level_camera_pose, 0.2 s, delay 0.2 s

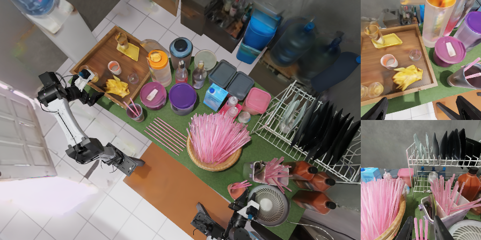R 284 958 -98, 49 18 85, 87 0 -50, 29. L -390 975 367, 55 67 50, 69 -2 -72, 94. Camera 1264, 0 98 21, 100 0 0
R571739225549518585587500450029 L403744342555567550569498428094

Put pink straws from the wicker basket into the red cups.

R571732225549522584587500450030
